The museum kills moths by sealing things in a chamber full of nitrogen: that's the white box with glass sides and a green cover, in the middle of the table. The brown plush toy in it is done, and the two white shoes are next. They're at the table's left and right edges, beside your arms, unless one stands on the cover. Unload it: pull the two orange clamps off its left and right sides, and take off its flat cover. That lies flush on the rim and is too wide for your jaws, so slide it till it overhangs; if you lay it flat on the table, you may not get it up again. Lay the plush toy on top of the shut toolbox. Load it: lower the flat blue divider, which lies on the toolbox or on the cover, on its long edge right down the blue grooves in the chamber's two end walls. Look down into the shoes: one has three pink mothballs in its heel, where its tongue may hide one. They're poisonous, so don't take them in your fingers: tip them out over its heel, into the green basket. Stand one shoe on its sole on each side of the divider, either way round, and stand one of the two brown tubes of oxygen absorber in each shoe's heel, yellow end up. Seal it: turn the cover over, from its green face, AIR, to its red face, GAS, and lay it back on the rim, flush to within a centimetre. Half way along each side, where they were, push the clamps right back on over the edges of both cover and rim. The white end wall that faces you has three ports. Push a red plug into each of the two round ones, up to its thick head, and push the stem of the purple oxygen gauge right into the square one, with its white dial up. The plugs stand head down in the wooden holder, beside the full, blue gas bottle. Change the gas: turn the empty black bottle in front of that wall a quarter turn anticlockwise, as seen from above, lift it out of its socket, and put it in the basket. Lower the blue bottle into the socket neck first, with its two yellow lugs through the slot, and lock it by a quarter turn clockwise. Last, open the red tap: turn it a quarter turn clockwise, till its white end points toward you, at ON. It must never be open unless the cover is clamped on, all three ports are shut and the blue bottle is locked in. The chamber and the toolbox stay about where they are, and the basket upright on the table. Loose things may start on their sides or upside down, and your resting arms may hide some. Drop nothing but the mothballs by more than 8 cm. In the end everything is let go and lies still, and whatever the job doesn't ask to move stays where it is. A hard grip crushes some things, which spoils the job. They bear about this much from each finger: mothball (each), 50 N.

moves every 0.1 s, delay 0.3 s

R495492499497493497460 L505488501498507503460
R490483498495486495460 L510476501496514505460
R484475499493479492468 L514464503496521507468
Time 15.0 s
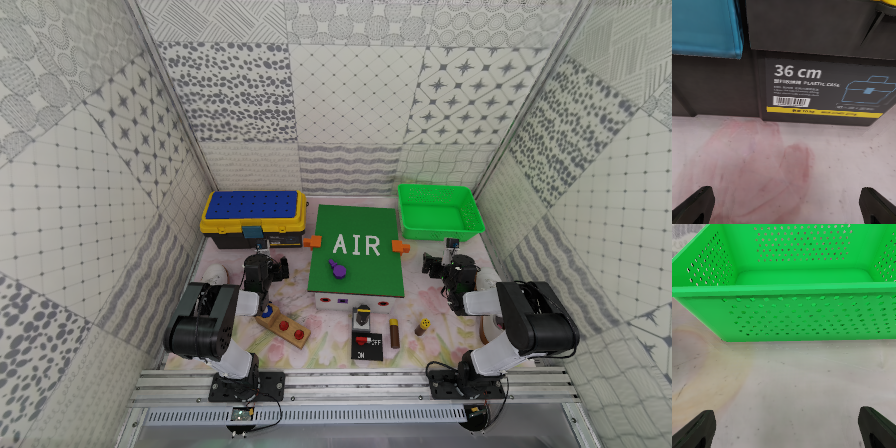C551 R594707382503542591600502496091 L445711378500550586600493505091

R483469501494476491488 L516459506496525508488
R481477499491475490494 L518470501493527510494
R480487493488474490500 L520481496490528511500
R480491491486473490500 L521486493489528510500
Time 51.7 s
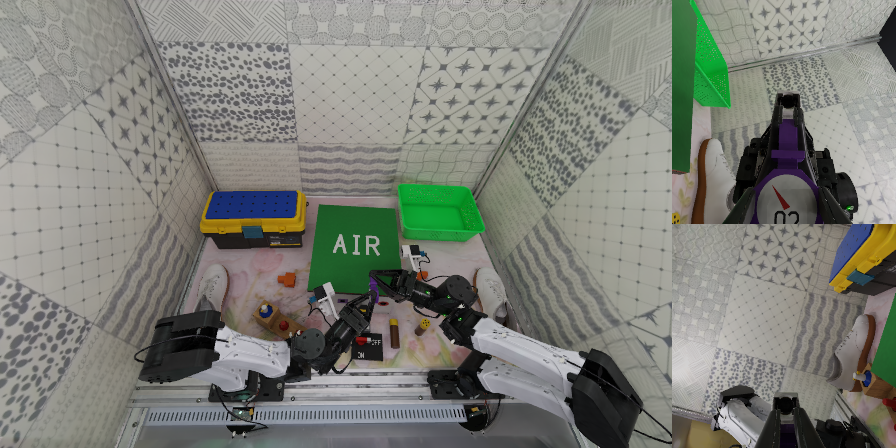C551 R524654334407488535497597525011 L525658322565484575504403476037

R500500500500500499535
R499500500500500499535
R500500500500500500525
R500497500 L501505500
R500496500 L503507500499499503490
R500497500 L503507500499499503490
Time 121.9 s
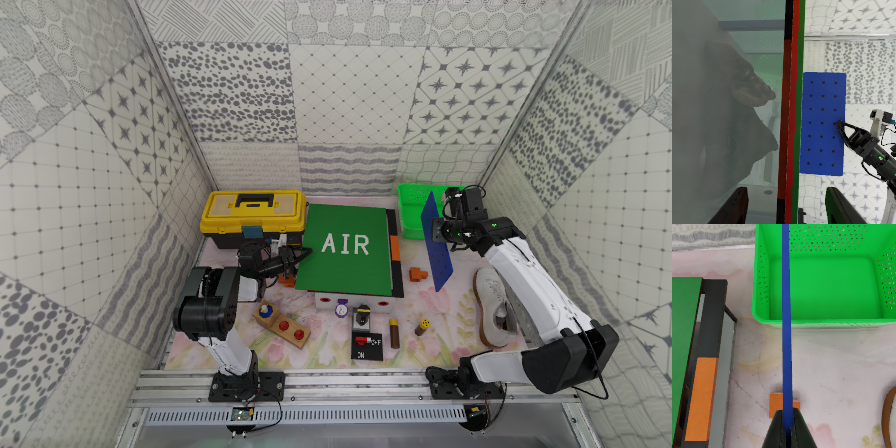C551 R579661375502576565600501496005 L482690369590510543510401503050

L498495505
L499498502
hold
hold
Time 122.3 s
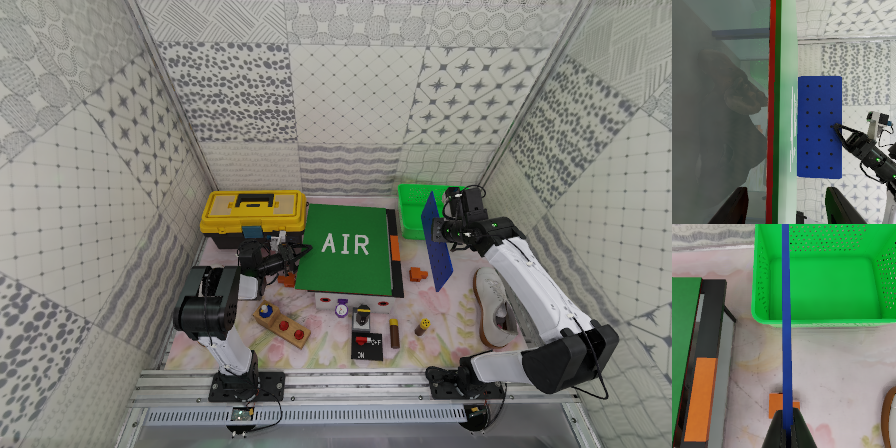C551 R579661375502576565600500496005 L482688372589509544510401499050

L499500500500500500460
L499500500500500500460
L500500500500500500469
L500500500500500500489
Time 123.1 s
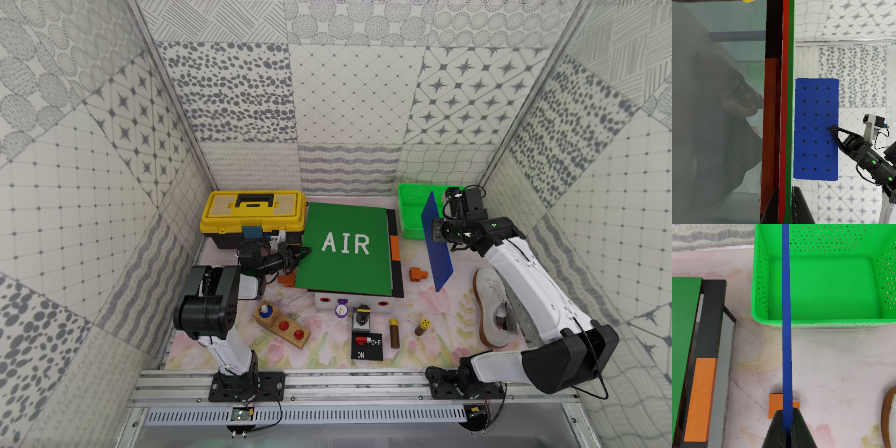C551 R579661375502576565600500496005 L482687372589508544509400501006

L500502499
L500502499
L500502499
L500502499
L500502499
L500502499
L500502499
L500503499
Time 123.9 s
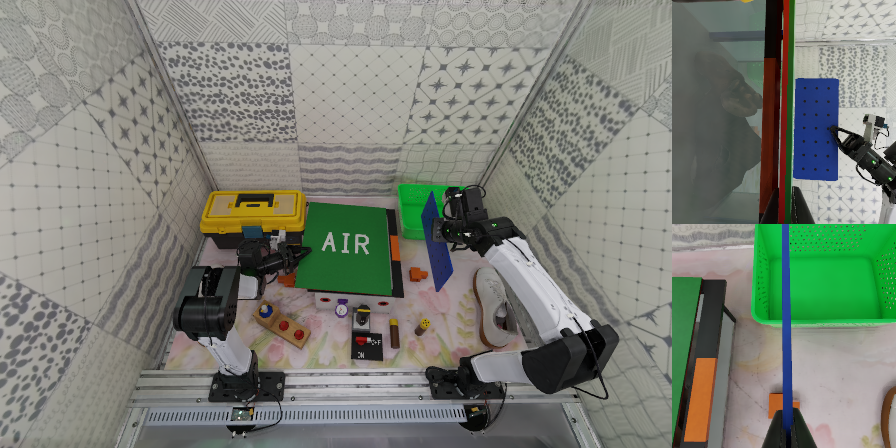C551 R579661375502576565600500496005 L482687372589508544509400501006

L500488499
L500473499
L499460499501499501495
L498450501501498500495
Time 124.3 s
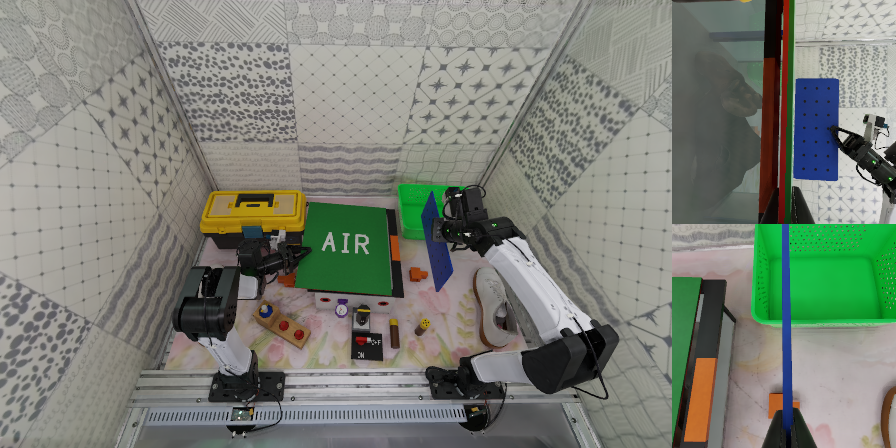C551 R579661375502576565600500496005 L482687372589509544509400501006

L491454506501490498495
L485459509500483495496
L481462511500477493496
L479464511501474491496
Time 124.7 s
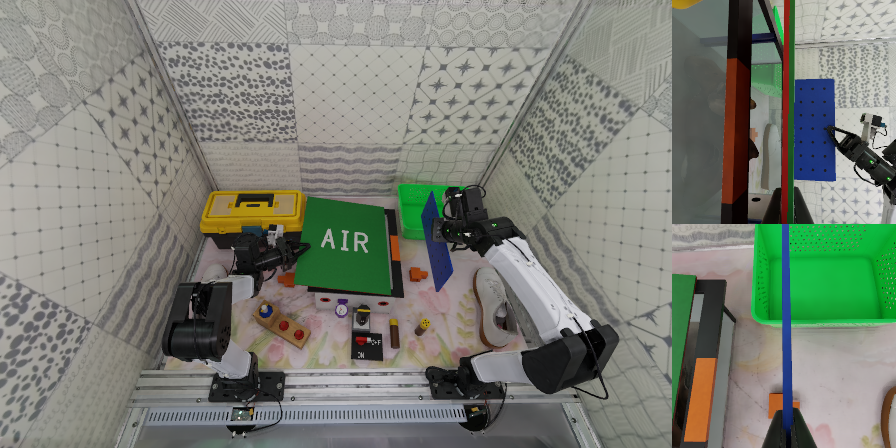C551 R579661375502576565600500496005 L481679371588512547514401499005

L477466511502473489496
L476466512503472488496
L476463513505472487496
L476459513507472487496
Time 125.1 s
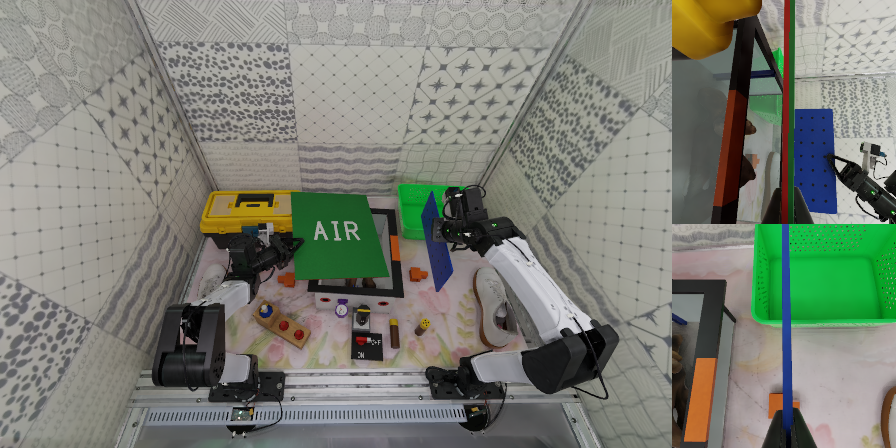C551 R579661375502576565600500496005 L475676373575515564518402502005

L473459513508470485496
L472460513509469485496
L470461513510468484496
L467461514510467483496
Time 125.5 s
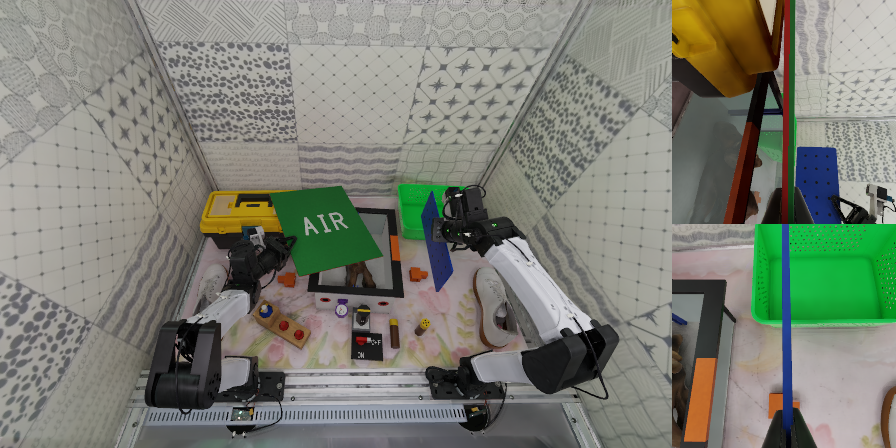C551 R579661375502576565600500496005 L470675376557517581520402506005

L463462514511465482496
L461463513511464482496
L458465512512463481496
L457466511513462481496
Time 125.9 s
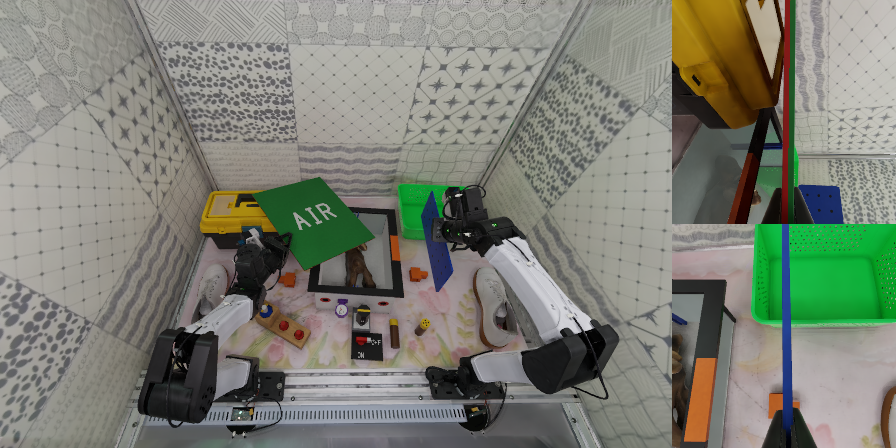C551 R579661375502576565600500496005 L465673378534515593521403509005

L456468511514462481496
L456471511514462481496
L455472511515461481496
L454474510515460482496
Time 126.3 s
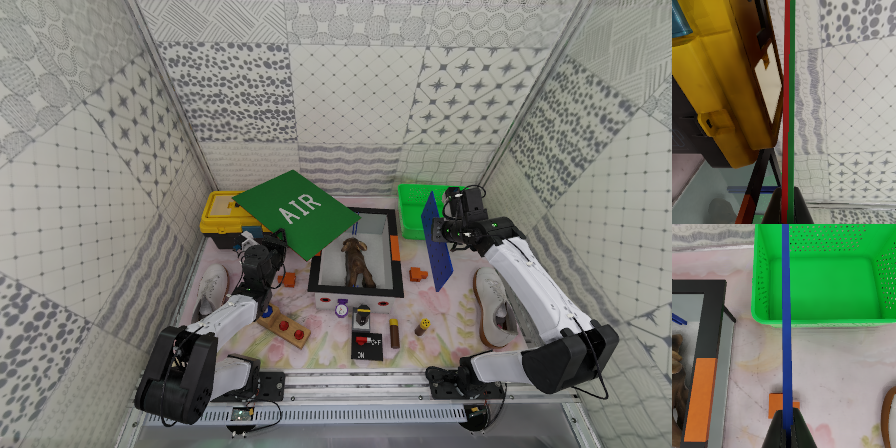C551 R579661375502576565600500496005 L458672381508512599519402510005

L453478508515460482496
L453481506515460483496
L458491503515465484496
L465499500515470485496
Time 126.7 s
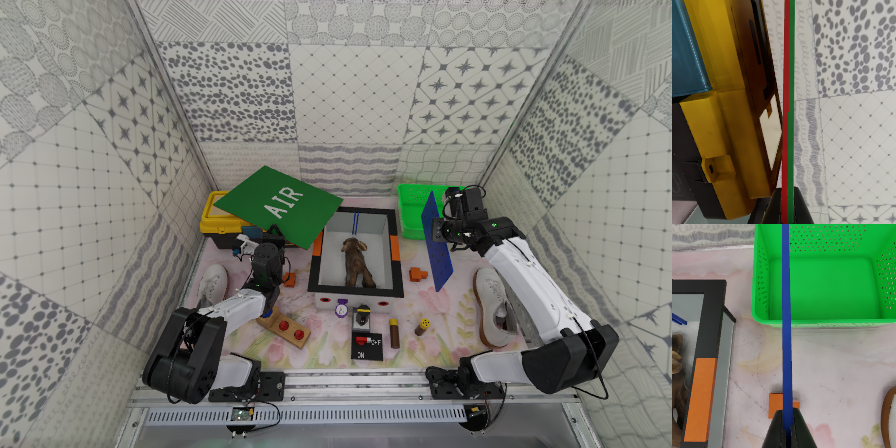C551 R579661375502576565600500496005 L451671385481508598515402511005

L473501497514478486496
L479503496512484488496
L483504496510488489496
L486506496510490490496
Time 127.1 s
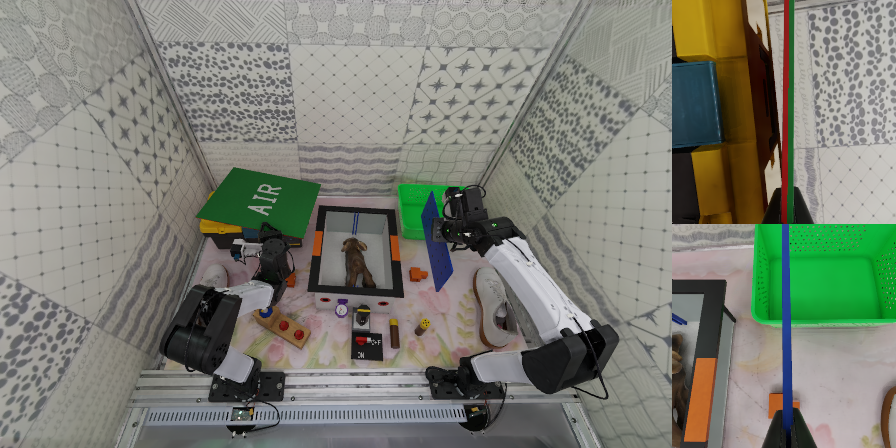C551 R579661375502576565600500496005 L444673387458504591509401508005

L488508496509492491496
L489506495508493491496
L490507495507494491496
L490509495506494491496
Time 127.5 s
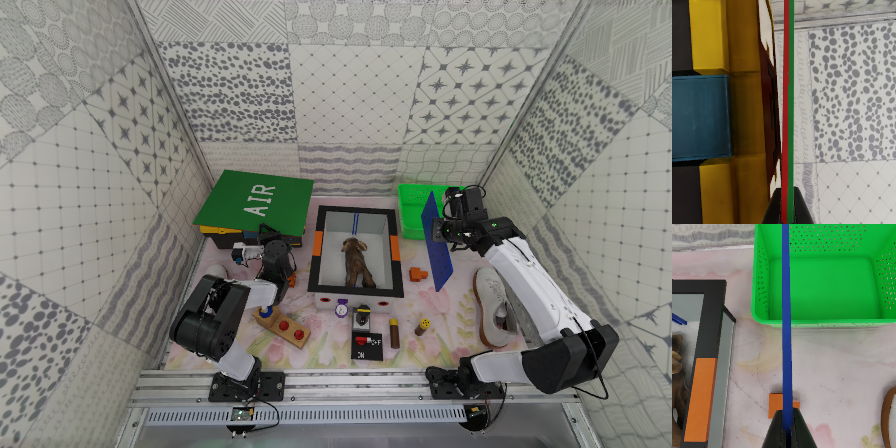C551 R579661375502576565600500496005 L442675388453501588507400505005

L490511495506494492496
L490513495505494492496
L490511495504495492496
L491510495503495492496
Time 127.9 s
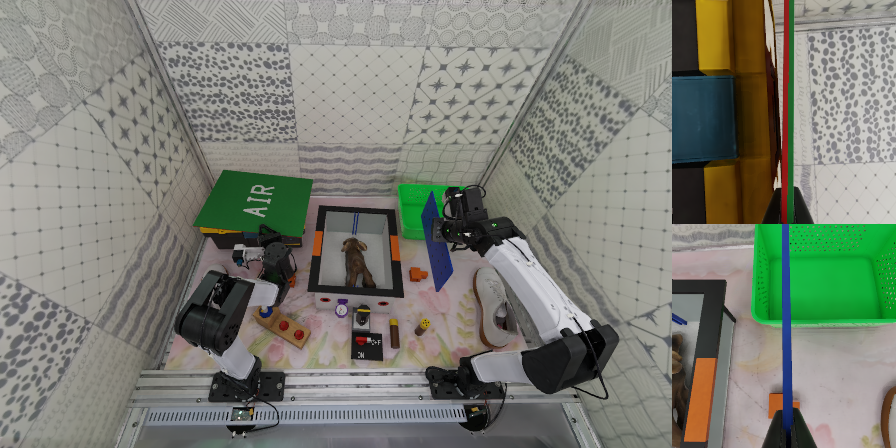C551 R579661375502576565600500496005 L442676388453500588506400503005

L491509495503495492496
L491509495503495492496
L491509495503495492496
L491509495503495492496
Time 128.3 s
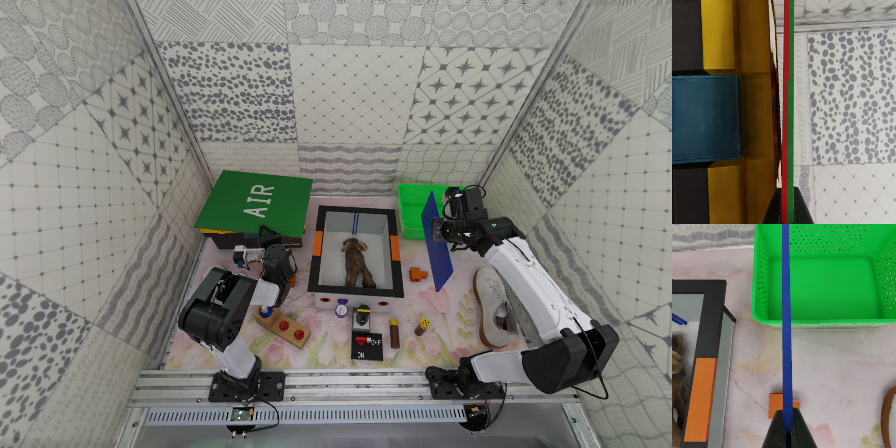C551 R579661375502576565600500496005 L442676388453499588506400502005

L491508495503495493496
L492505496502496495496
L494503498502497496496
L497501500
hold
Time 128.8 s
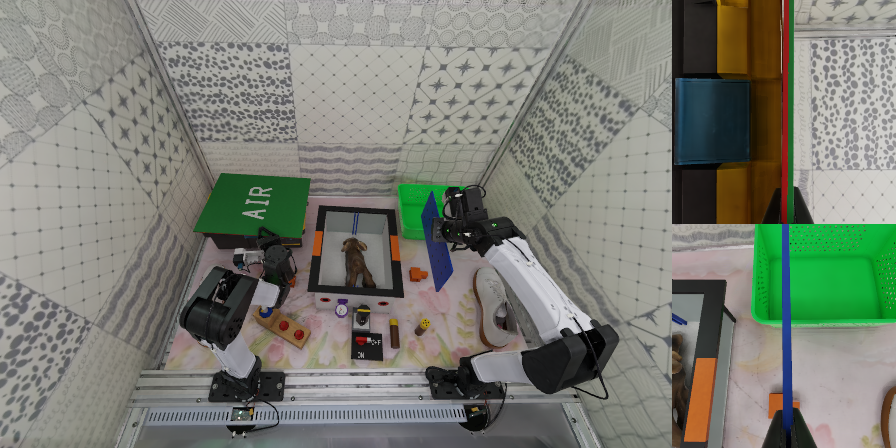C551 R579661375502576565600500496005 L441678386450500586501400500005

hold
hold
L500501501500500499540
L500500501500500499540
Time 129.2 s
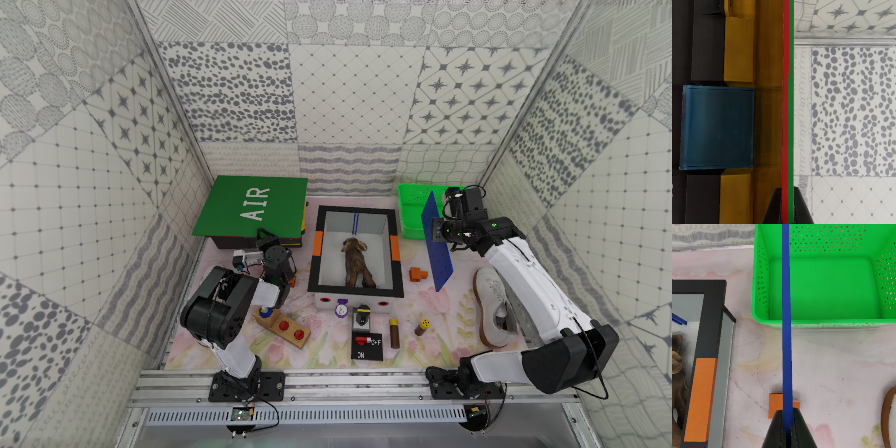C551 R579661375502576565600500496005 L440678386448500586500400500005

L502500501500502499540
L509496503502505499540
L510495503502505499535
L508495503502505500515
L507495503502504500500
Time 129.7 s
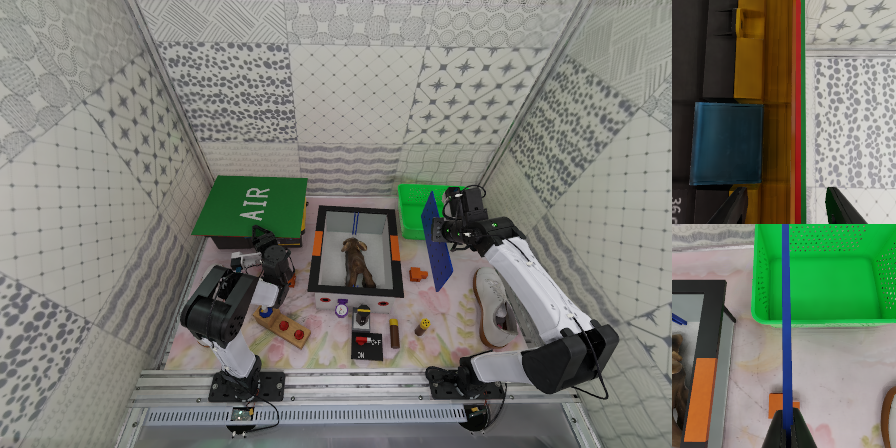C551 R579661375502576565600500496005 L437680385445501583499400501069

L506495502502503500500
L504495501
L503496501
L501496500
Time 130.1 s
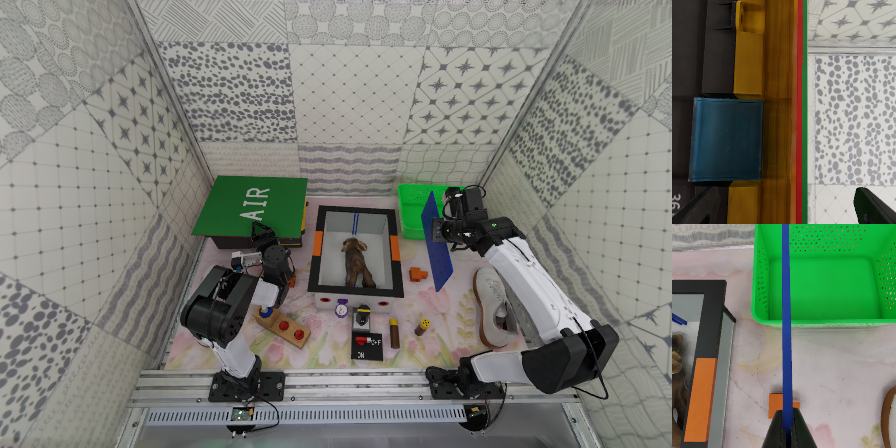C551 R579661375502576565600500496005 L438680386446501584499400501084

L500497500
L508498487
L515499475
L524491470494503504500
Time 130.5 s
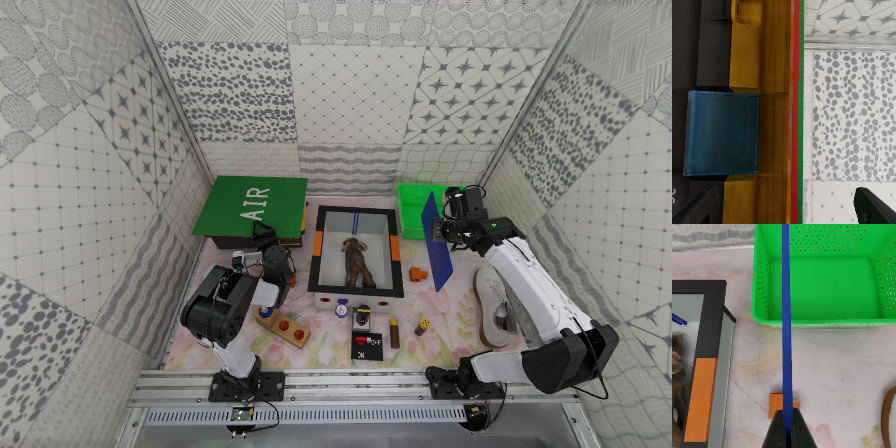C551 R579661375502576565600500496005 L439679386447500585499400499084

L525481472491504506500
L524475481486505510500
L525483487480506514500
L527495494475508518500
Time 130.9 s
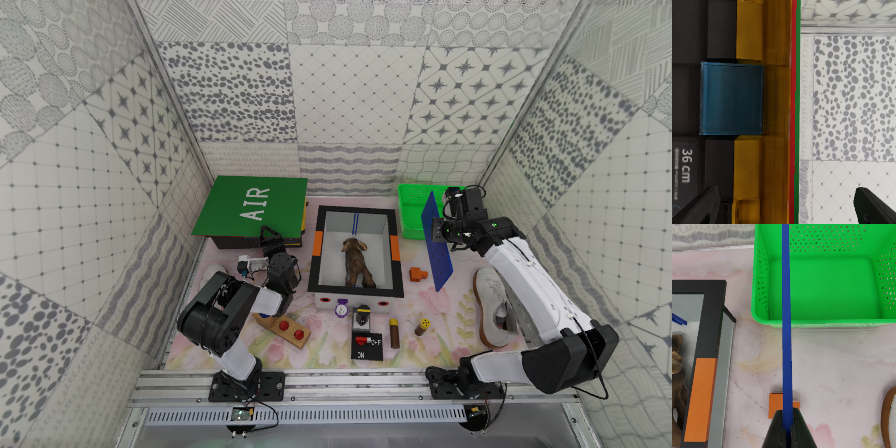C551 R579661375502576565600500496005 L448675379455500589500400500084

L529501495473509520500
L529507494473510521500
L529509493473511521500
L529510493474512521500
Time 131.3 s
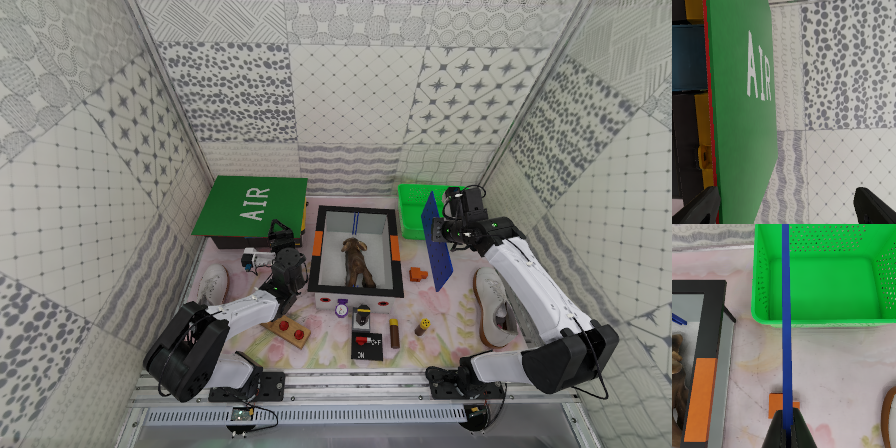C551 R579661375502576565600500496005 L458667377463506593508401510084

L529509492475513521500
L529510491476513520500
L529512491477513520500
L530516492477514521500
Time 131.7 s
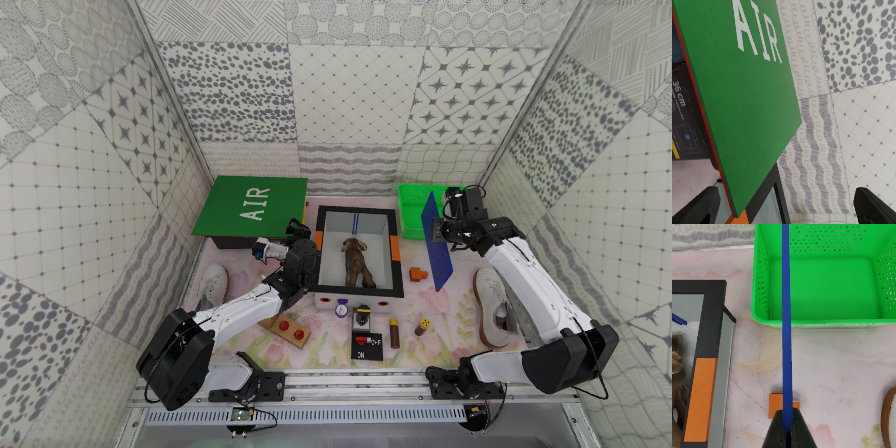C551 R579661375502576565600500496005 L470666376475523594529409530084

L529519492476514521500
L529520491477514521500
L529519490478514521500
L528520490478514521500
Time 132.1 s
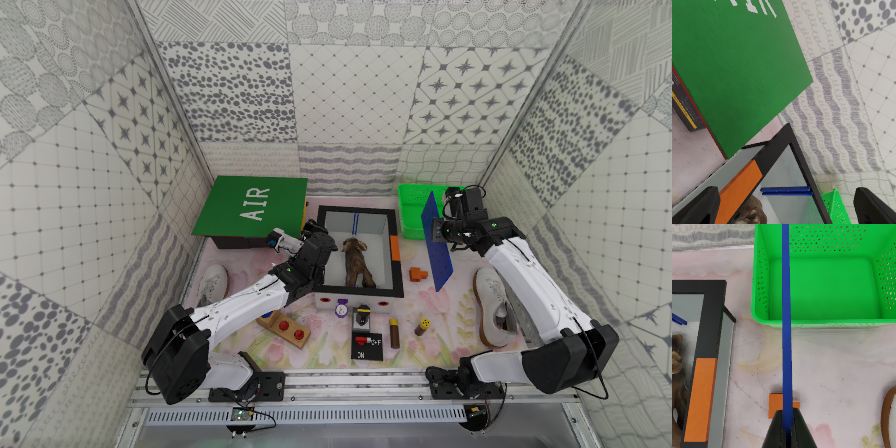C551 R579661375502576565600500496005 L481666374484535592545419538084

L528521490478514521500
L527521490479514521500
L527523489479515521500
L526525488479515522500
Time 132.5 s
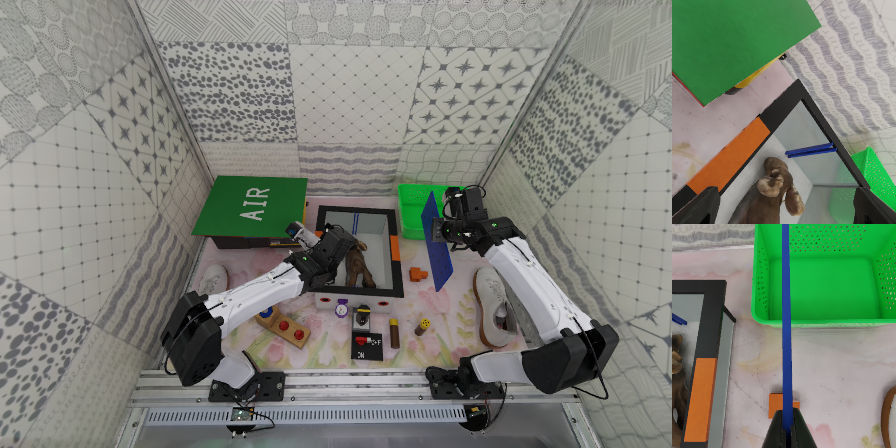C551 R579661375502576565600500496005 L494670373493552585565438544084

L525526488479515522500
L525528488479515522500
L525530487479515522500
L523533488480514521500
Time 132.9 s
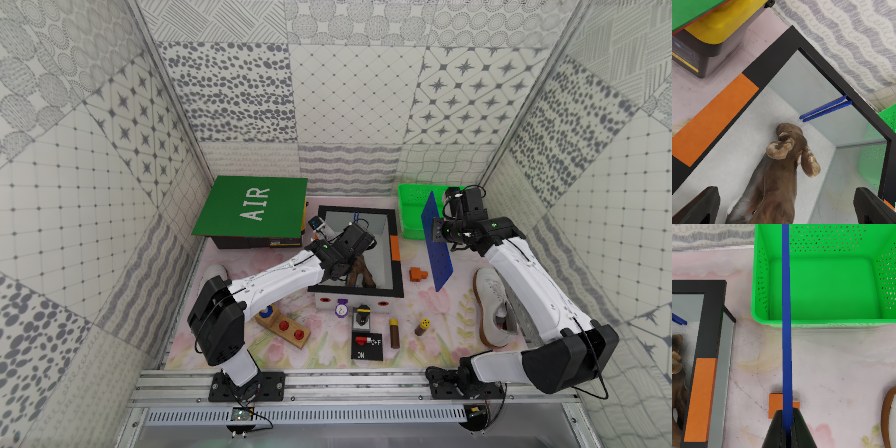C551 R579661375502576565600500496005 L506675371497566575580457541084

L519534488482513520500
L511530489485510518500
L506526490488508515500
L503521492490507513500
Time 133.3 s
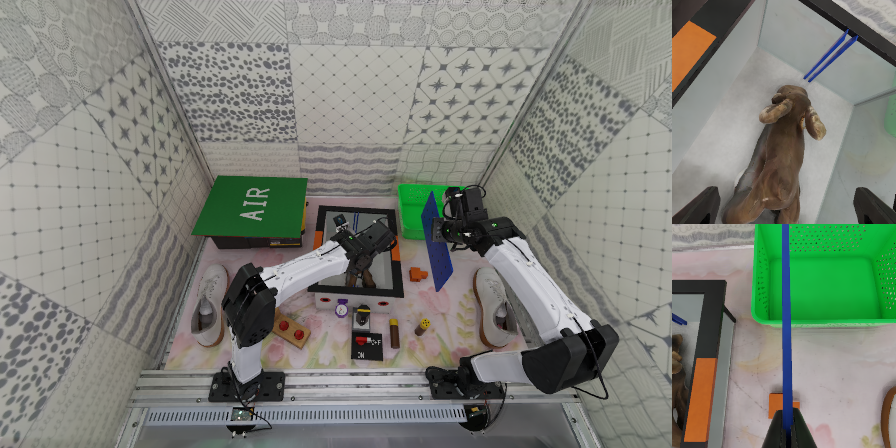C551 R579661375502576565600500496005 L518683369497578563591477534084

L502518494492505511500
L501516495493504510500
L500515496494503510500
L498514496495503509500
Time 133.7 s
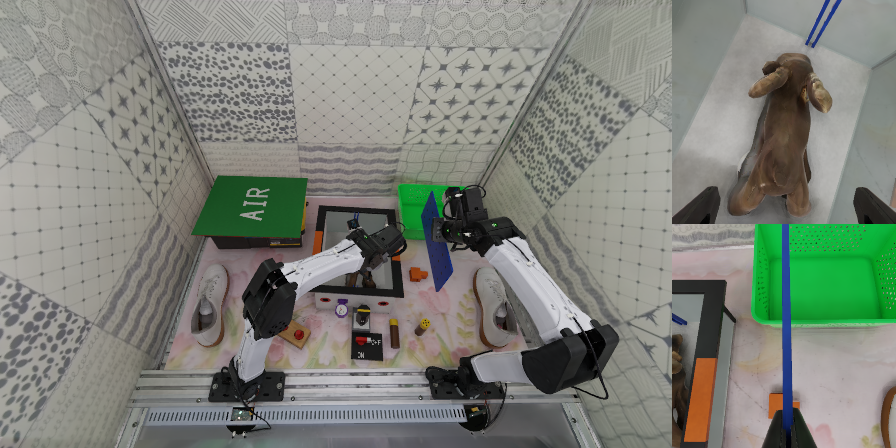C551 R579661375502576565600500496005 L522689367494583555595488528084

L498512497495502509500
L498512496495502508500
L499512497496502508500
L496511497496502508500
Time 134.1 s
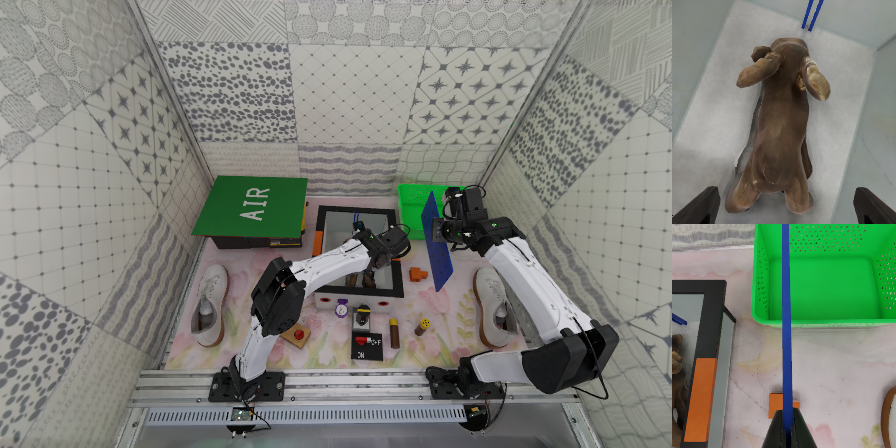C551 R579661375502576565600500496005 L524692367493585552597493525084

L495509497497501507500
L493506498498500507500
L493505499499500506500
L493505499499500506500
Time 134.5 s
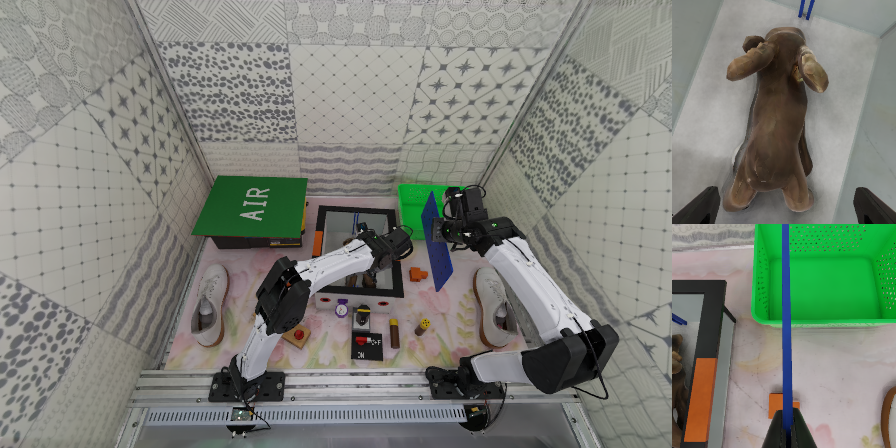C551 R579661375502576565600500496005 L525694366493586550597495523084

L493505499499499506500
L493504500499499505500
L494502500500499504500
L495500501
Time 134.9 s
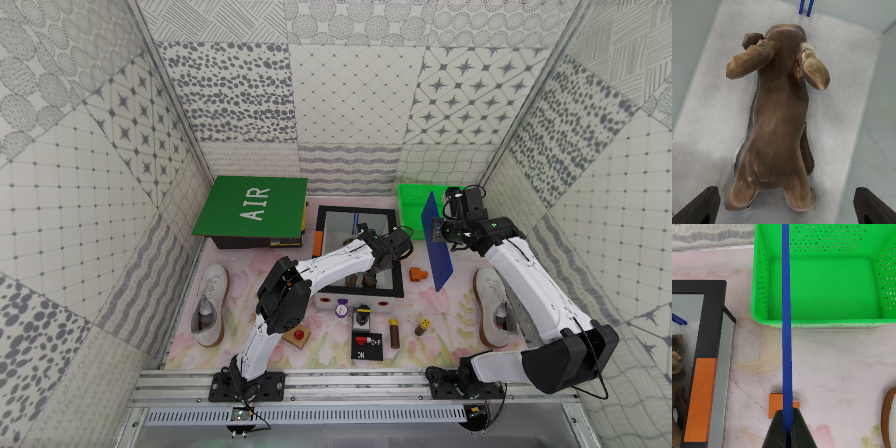C551 R579661375502576565600500496005 L525695366491587549597497522084

L497498502
L498498502
L500499502
hold
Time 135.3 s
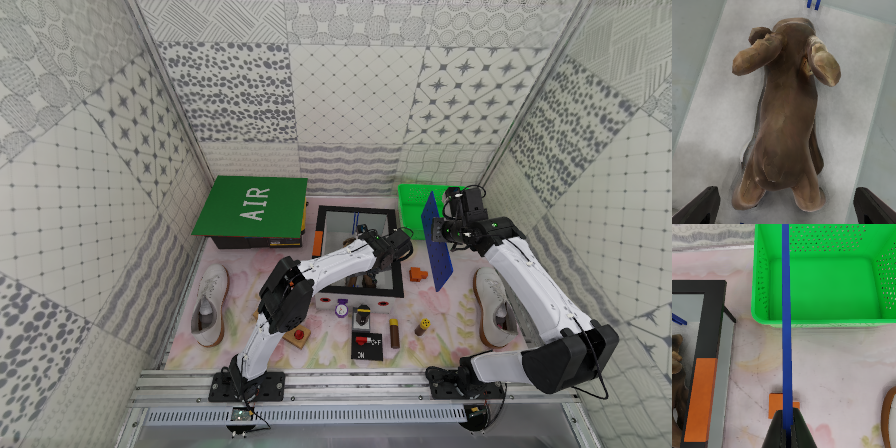C551 R579661375502576565600500496005 L524696365488587548597500522084

hold
hold
hold
L501500502500501499500
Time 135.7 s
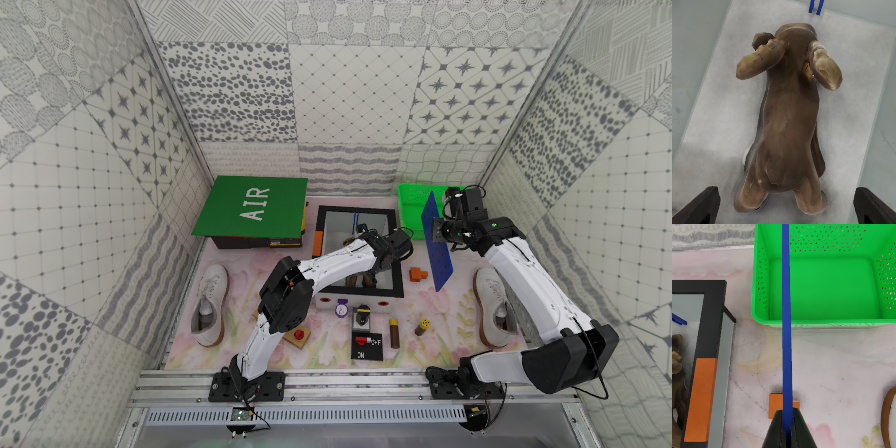C551 R579661375502576565600500496005 L524695366488586549597501523084

L501501505500503499500
L501501507500503499500
L501502509500503499500
L501505511500503498500
L500508514500503498500
L500516516500502498500
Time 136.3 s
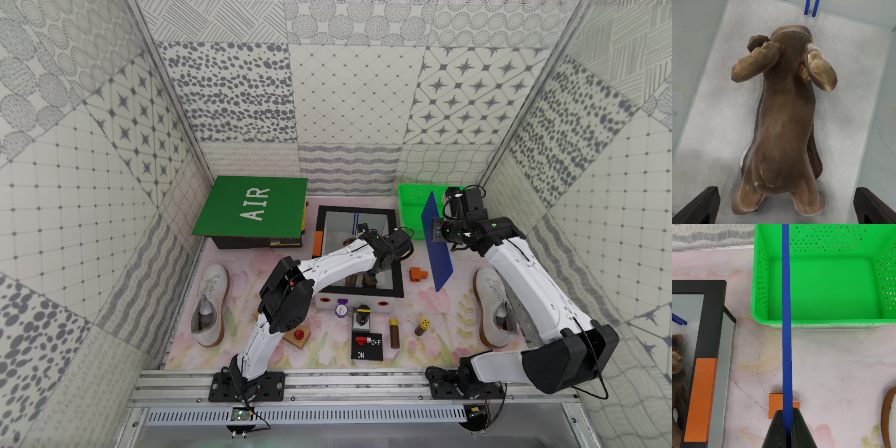C551 R579661375502576565600500496005 L524695366489586550598500521084

L499524515
L499531513498502499500
L498533512497502499500
L499530512498502499500
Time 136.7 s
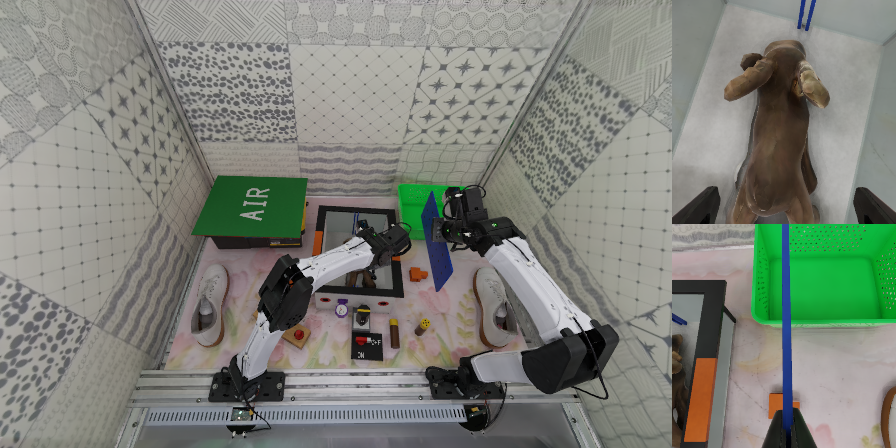C551 R579661375502576565600500496005 L524696371491585552598498520084

L500526511498502498500
L501523509498502498500
L501517505498502498500
L499516503497502499500
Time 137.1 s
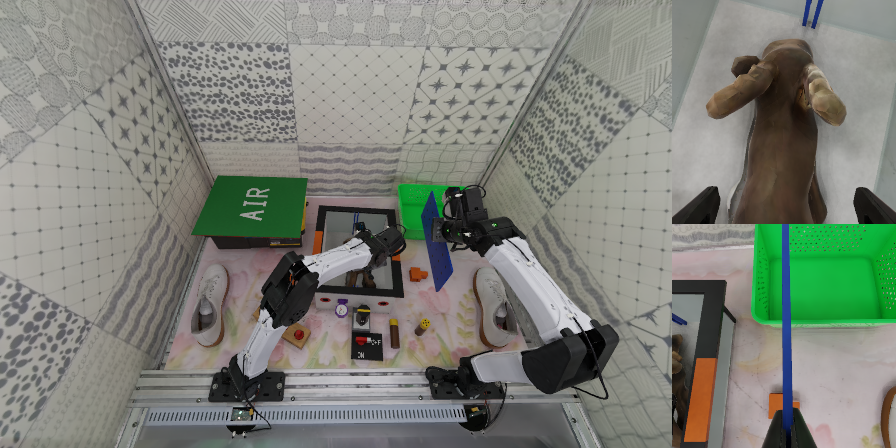C551 R579661375502576565600500496005 L523704375490585552598499520084

L498515501497502499500
L497517501496502500500
L496519500496501500500
L496520501496501500500
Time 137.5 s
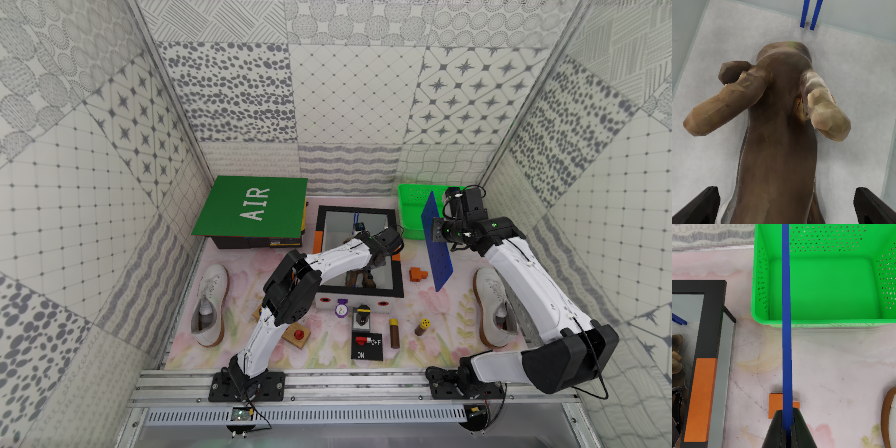C551 R579661375502576565600500496005 L523707377490585553598499520084

L496519500496501500500
L496515500496501500500
L497512499496502499500
L498510498496502499500
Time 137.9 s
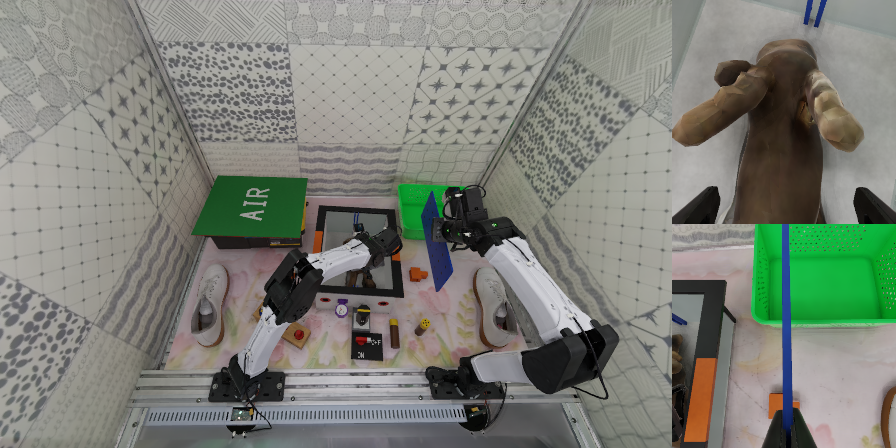C551 R579661375502576565600500496005 L523709378489585552598500520084

L499509497497502499500
L499509497497501499500
L498509497497501499500
L499507498497501499500
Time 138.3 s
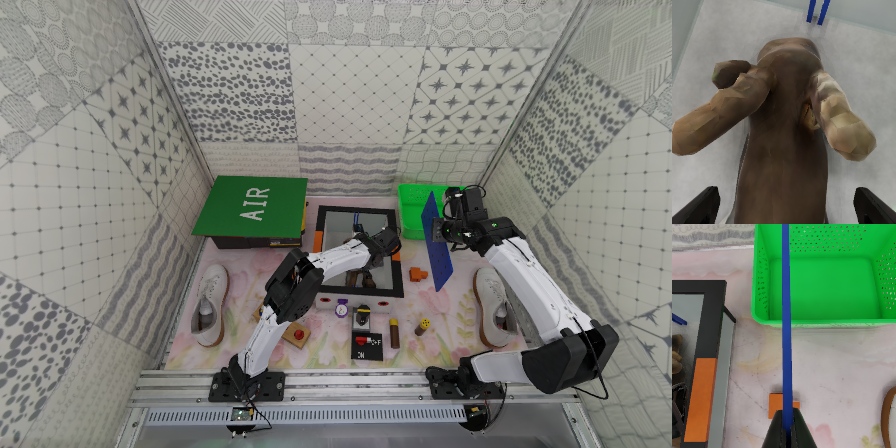C551 R579661375502576565600500496005 L522711379489585551598500520084

L499504499
hold
hold
hold
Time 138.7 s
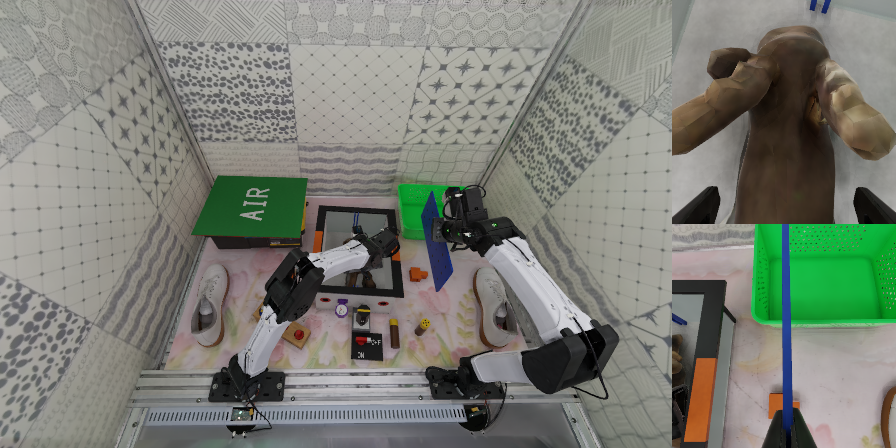C551 R579661375502576565600500496005 L522713378490586549598500520084

hold
hold
L500499500500500500460
L500499500500500500460
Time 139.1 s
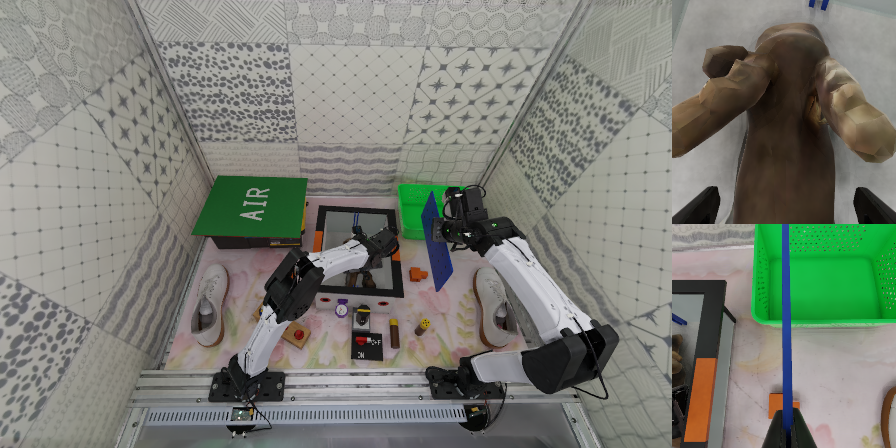C551 R579661375502576565600500496005 L522713378491587549598500519084

L500499500500500500460
L499499499500500500460
L499499499500500500460
L499500499500500500460
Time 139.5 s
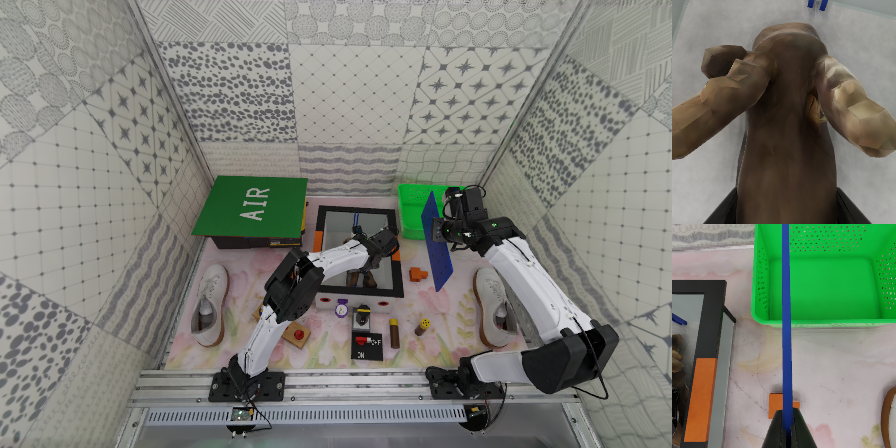C551 R579661375502576565600500496005 L522713378491587549598500519053

hold
hold
hold
hold
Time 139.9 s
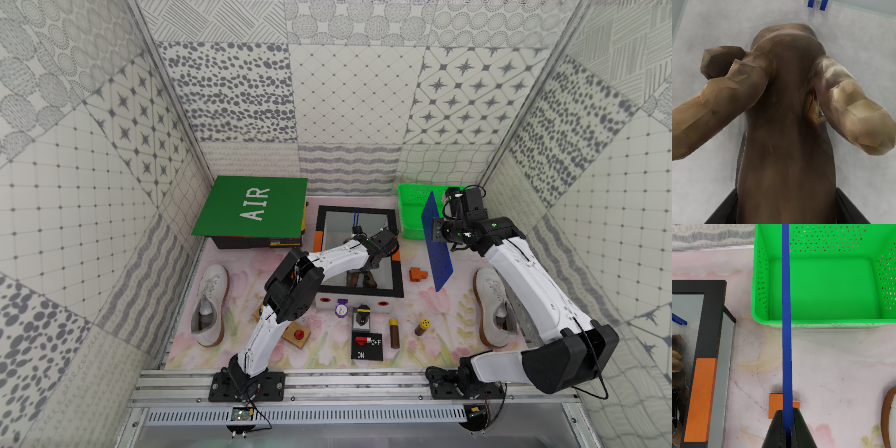C551 R579661375502576565600500496005 L522713378491587549598499519052

L499498500
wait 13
L500484500
L500468500
L501457500
L503446502
L504441503503500498490
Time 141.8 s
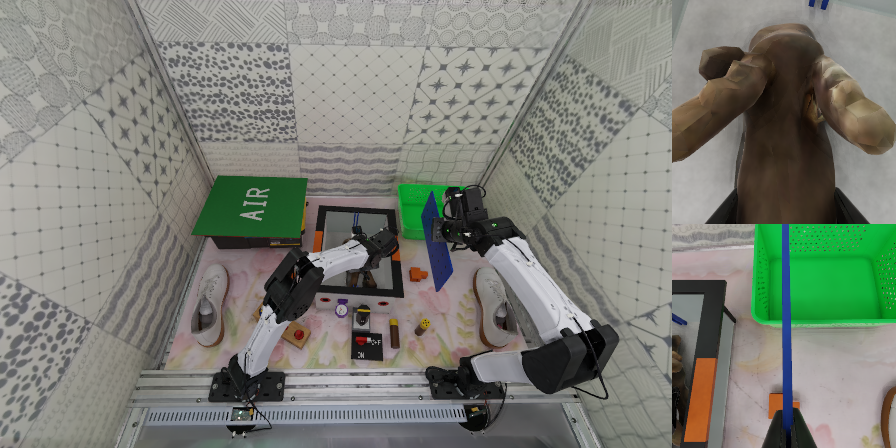C551 R579661375502576565600500496005 L521713377490587548598501519052

L503444501502500498490
L501446499
L499449497
L499452497
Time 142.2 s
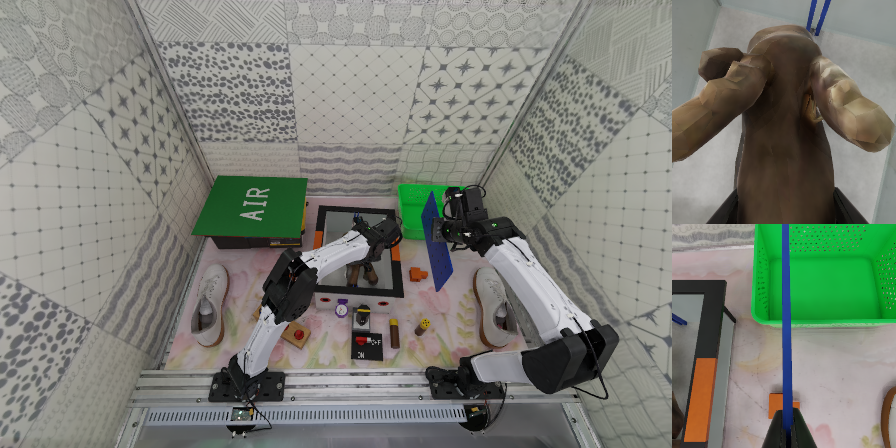C551 R579661375502576565600500496005 L522699378490587548598501519051

L492460489500499501490
L486473480498498503490
L481485474497497504490
R488495500 L476483470499496502490
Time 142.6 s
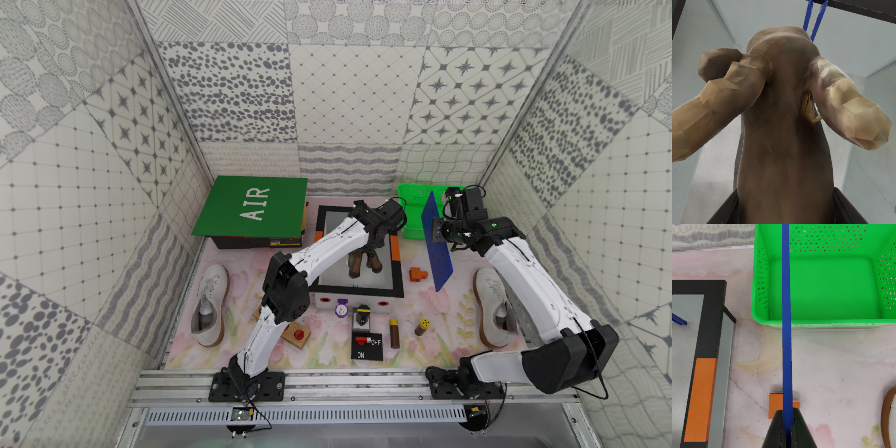C551 R579661375502576565600500496005 L522678379494586551598496519050

R476490501 L475480466502495499490
R467485502 L474479465503495498490
R473489500 L484483477505496497490
R476493499500503499496 L484488480505495498490
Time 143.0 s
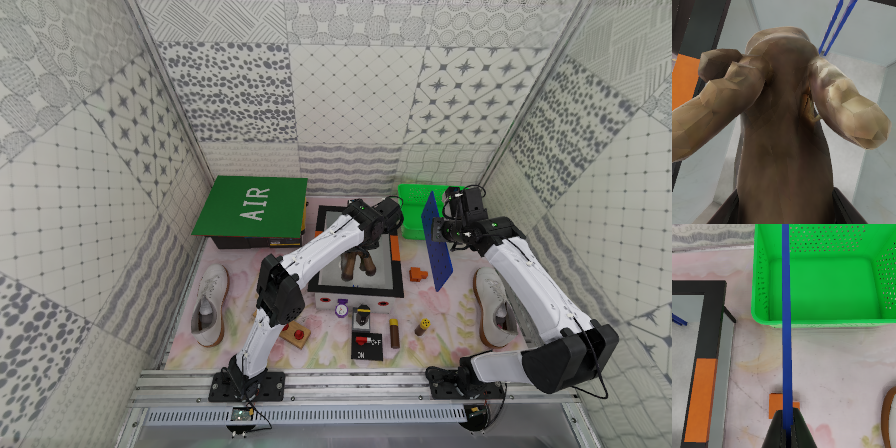C551 R577660376502576565600500496005 L513676369487588545598503521050

R476497497499504498496 L481493479504494499490
R468496498499504498496 L476493475504493499490
R475497499499503499496 L483490483505494498490
R477497499500504499496 L480488483506493498490
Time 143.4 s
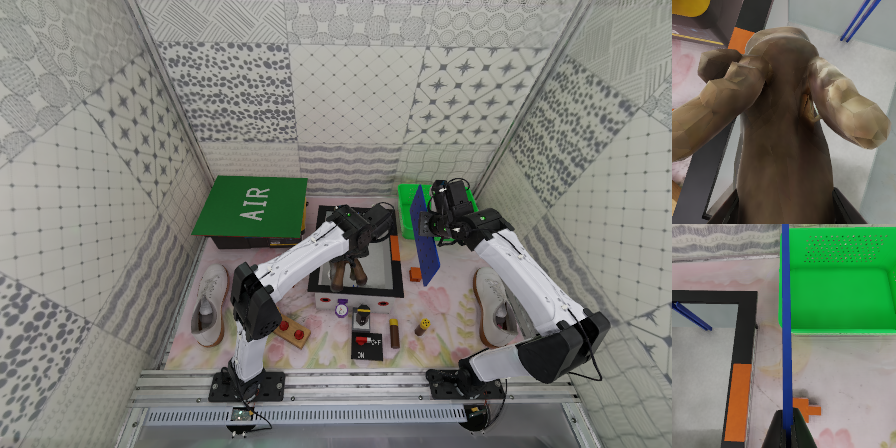C551 R568656377500575566600501498005 L506672361487589545597502524050

R477498499500505498496 L476491483506492499490
R469496499500504498496 L470494477505491500490
R475498499499503498496 L478493484505493500490
R478500499499504498496 L476492486505492500490
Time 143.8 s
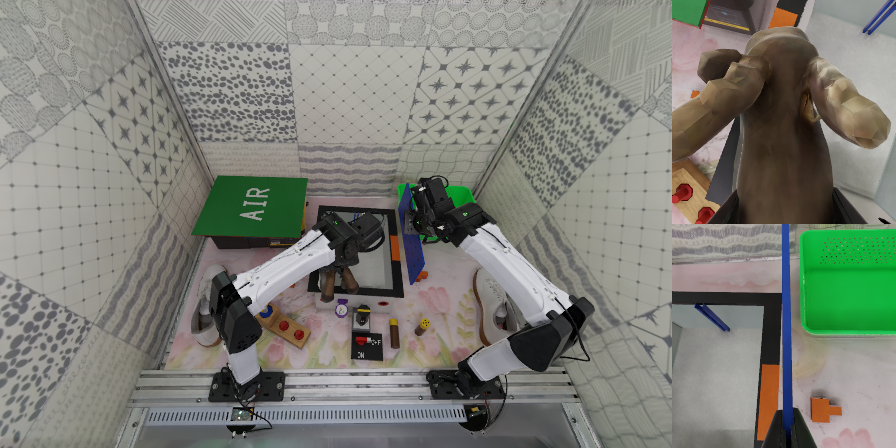C551 R557654378500574567600502498005 L497670352486589544596501529050

R478501498499504497496 L472495486504491500490
R469500498500504497496 L466498482504490501490
R475502498500503497496 L473497487504491501490
R477504498500503497496 L470497490504490501490
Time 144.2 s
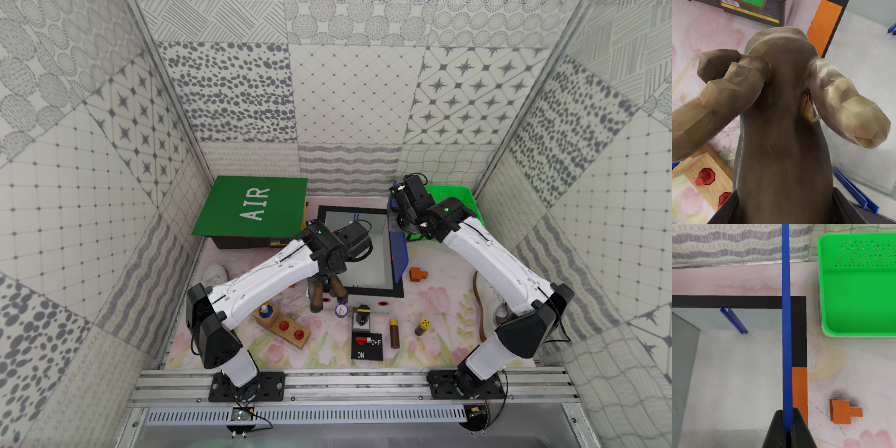C551 R546653379500574567600502497005 L488669345484588544594500535050

R478504498500504496496 L466499492504489501490
R471502500501504496496 L459502490503487502490
R476503498500503496496 L468499493504490502490
R478508498499503496496 L467500499504490502490
